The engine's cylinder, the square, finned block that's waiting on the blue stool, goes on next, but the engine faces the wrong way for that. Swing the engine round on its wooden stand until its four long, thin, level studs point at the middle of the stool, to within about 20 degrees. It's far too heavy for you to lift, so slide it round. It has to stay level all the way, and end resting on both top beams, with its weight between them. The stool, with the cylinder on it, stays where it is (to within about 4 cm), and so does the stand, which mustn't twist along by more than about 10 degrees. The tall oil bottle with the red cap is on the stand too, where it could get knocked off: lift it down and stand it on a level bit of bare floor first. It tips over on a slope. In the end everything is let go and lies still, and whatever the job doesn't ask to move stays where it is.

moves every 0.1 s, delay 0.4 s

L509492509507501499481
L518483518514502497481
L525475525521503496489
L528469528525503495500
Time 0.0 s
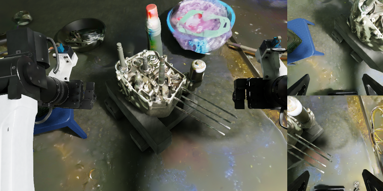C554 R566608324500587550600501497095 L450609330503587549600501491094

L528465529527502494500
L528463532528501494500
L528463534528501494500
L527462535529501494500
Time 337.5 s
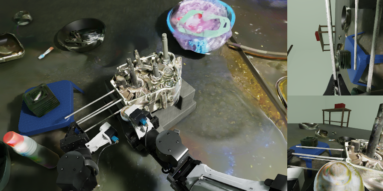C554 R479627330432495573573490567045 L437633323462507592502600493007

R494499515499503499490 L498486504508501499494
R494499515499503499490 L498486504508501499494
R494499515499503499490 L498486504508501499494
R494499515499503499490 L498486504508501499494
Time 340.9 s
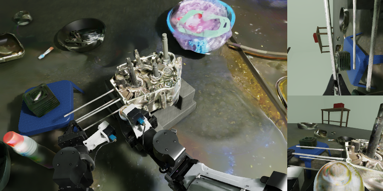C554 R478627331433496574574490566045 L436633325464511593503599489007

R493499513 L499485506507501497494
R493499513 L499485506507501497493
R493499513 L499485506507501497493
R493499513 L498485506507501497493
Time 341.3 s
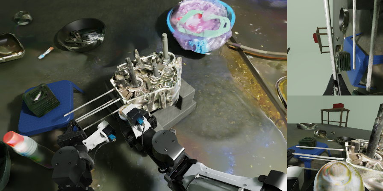C554 R478627331434495575575490566045 L436633325465511593503599489007

R493499513 L498484506507501497493
R500500500500500500490 L500500500500500500493
L500500500
hold
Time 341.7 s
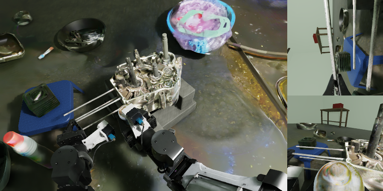C554 R477627331434495575575490565045 L436633326465511593503599489007

hold
R499500502 L500499500
R498500503 L500497501502500499493
R497500504 L500496501
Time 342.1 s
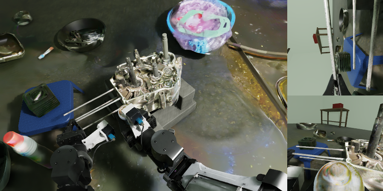C554 R477627331434495575575490565045 L436633326465512593503599489007

R497500505499501500490 L500495502503500499493
R496500506 L500493502504501498493
R495500508 L500492503505501498493
R494500509 L500491503506501498493
R493500510499502499490 L500489504506501498494
R492500511 L500488504507501497493
R492500512 L500487504508501497493
R492500513 L499487505508501497493
R491500513 L499487505508501497493
R491499513 L499487505508501497493
R500500500500500500490 L500500500500500500493
L500500500
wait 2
R499500501 L500499500
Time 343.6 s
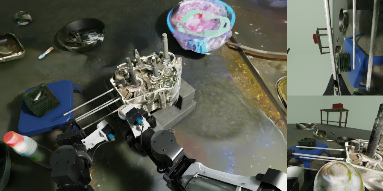C554 R477627331434495575575490565045 L436633326466512593503599489007

R498500503 L500497500502500499493
R497500504 L500496501
R496500505 L500495501503500499493
R496500506499501499490 L500494501504500499493
R495500507 L499493502504500499493
R494500508 L499492502505500498493
R493500509 L499491502505500498493
R493500510 L499489502506500498493
R492500511 L499488503507500498493
R491500512 L499487503507500497493
R490500513499502499490 L499486503508500497493
R490500513 L499486503508501497493
R490500513 L499486504508501497493
R490500513 L499486504508501498493
R490500513 L499486504509500498493
R490500513 L499486504509500498493
R490500513 L498486504509500498493
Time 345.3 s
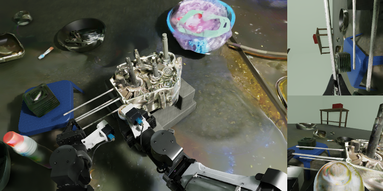C554 R477627332435495576576490565045 L436633326466512593503599489007

R490500513 L498486504509501498493
R490499513 L498485504510501498493
R489500513499502499490 L498485504510501499493
R489500514 L498485504510500499493
R490499514 L498485504510500499493
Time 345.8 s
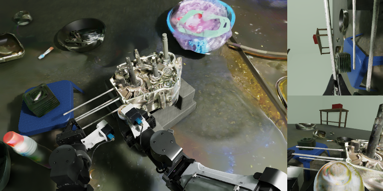C554 R477627332435495576576490564045 L435633326467511594503599489007

R489500513 L498485504510500499493
R489500514 L498485504510501499493
R489500513 L498485504510501499493
R490499513499502499490 L498485504510501499493
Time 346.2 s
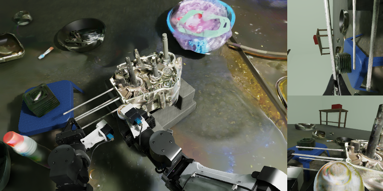C554 R477627332436494576576490564045 L435633327467511594502599489007

R490500513 L499485503510500499493
R500500500500500500490 L500500500500500500493
hold
hold
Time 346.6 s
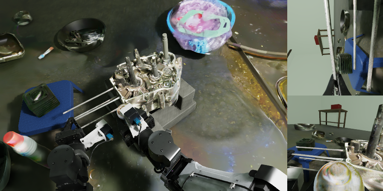C554 R476627332436494577577490563045 L435633327468509594501600491007

hold
R499501502 L500498500
R498501503 L500497501501500499493
R497500504 L500496501
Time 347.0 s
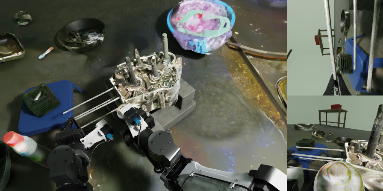C554 R476627332436494577577490563045 L435633328468509594501600491007

R496500505499500499490 L499494501502500498493
R495500506 L499493502502500498494
R494500507 L499492502503500498493
R493500509498501499490 L499490502504500497493
R492500510 L499489503504500497493
R491500511 L499488503505500497493
R490500513498501498490 L498486504505500496493
R490500513498501498490 L498486504505500497493
R500500500500500500490 L500500500500500500493
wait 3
R499500501 L500499500501500500494
R498500502 L500497500503500500493
R498500504 L500496500504500501493
R497500504499500499490 L500495500505500501493
R496500505 L500494500507500501493
R495500506 L500493500508500501493
R495500507498501499490 L500492500509500501493
R494500508 L500491500509500501493
R493500509 L500490501509500501494
R493500510498501498490 L500489501509500500493
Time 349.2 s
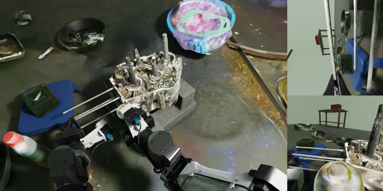C554 R476627332436494577577490563045 L435633328468507594500600492007

R492500511497501498490 L500488501510500500493
R491500512497501498490 L500487501511500500493
R491500513497501498490 L500486501511500500493
R490500514497501498490 L500485501511500499493
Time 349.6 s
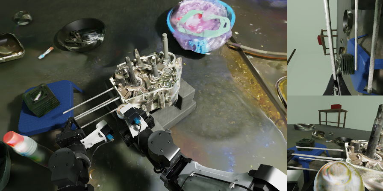C554 R476627332436494577577490563045 L435633328468504595498600496007

R490500514497501498490 L500486500510500499493
R490500514497501498490 L500486500509500498493
R490500513497501498490 L501486500509500498493
R490500513497501498490 L501486500508500498494
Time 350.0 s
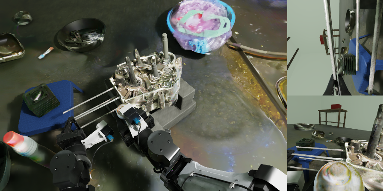C554 R476627332437494577577490563045 L434632328468500595497600499007

R491500513497501498490 L500486500508500498494
R491500514497501498490 L500486499508500498494
R491500514497501498490 L500486499508500498494
R490500513497501498490 L501486500508500498494
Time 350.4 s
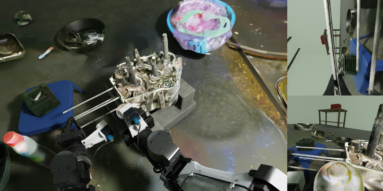C554 R476627332437495577577490563045 L434632328467499595496600500007

R490500513497501498490 L501486500508500498494
R491500513497501498490 L500486499508500498494
R491500513497501498490 L499486499508500498494
R491500513497501498490 L500486499508500498494
R490500513497501498490 L501486499508501498494
R490500513497501498490 L501486500508501498494
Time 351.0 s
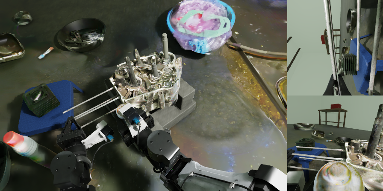C554 R476627332437495577577490563045 L434632328467499595496600500007

R490500514497501498490 L500486500508501498494
R490500514497501498490 L500486500508501498494
R490500514497501498490 L500486500508501498494
R490500513497501498490 L500486500507501498494
R490500514497501498490 L500486501507501498494
R490500514497501498490 L500486501507501498494
R490500514498501498490 L500486501507501498494
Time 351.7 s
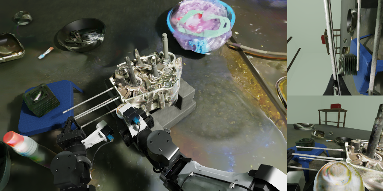C554 R476627332437495577577490563045 L434632328467498595496600501007

R500500500500500500490 L500500500500500500494
hold
R504501497
R503501497
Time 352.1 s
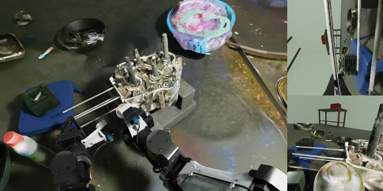C554 R476627333437495577577490563045 L434632328468498595496600501007

R503501497 L500500500500500500505
R503501497
R503501497
R503501497
R503501497
R503501497
R503501497
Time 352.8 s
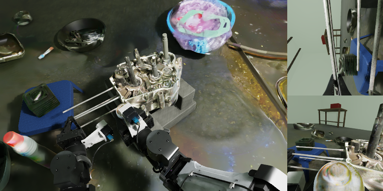C554 R476627333437495577577490563045 L434632328468498595495600500008

R503501497
R503501497
R503501497
R503501497
R503501497
R503501497
R503501497
R503501497
R503501497
R503501497
R503501497
R502501499 L500499500
R501501500 L500497500502500498500
R500501502 L500496500
R499500503499501499490 L500495500503500498500
R498500505 L499494500503500498500
R497500507 L499493500504500498500
R496500508 L499492500504501497500
R495500509 L499491500505501497500
R495500511498501499490 L499490501506501497500
R494500512 L499488501506501497500
R493500514498502499490 L499487501507500497500
R492500515498502498490 L499486501507501496500
R492500515498502498490 L499486501507501496500
